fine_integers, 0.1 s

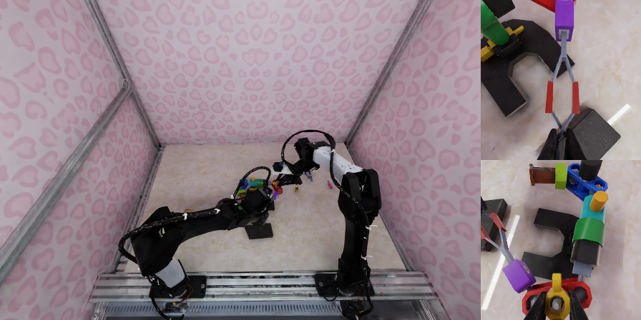R 380 -102 122, -11 66 -74, 98 18 2, 20. L 246 -8 93, 43 -37 -83, -64 -77 1, 10. Camera -133 67 872, 66 0 -75, -1 -100 -1
37977,-10231,12224,-16049,-19345,-6345,2042,24559,-839,9311,26530,-9464,8128,1039

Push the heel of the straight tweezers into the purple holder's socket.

38009,-10240,12212,-16049,-19347,-6358,0,24413,-1248,9467,26550,-9214,8302,0
